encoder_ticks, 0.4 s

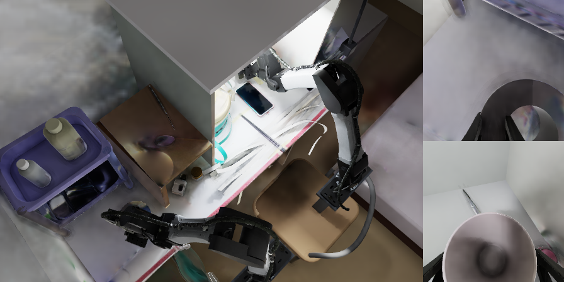R joints -6 124 74 20 9 5, 572 -297 69, 83 -24 -50, -28 -96 0, 93. L joints 31 101 52 0 0 0, 374 432 52, 57 33 -75, 50 -86 0, 25. Camera 31 398 1131, 32 -30 -90, -68 -73 0
1979,3456,2887,2274,2147,2104,93,2397,3198,2636,2053,2053,2053,25

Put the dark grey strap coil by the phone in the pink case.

1979,3456,2887,2274,2147,2104,93,2398,3177,2652,2053,2054,2053,22
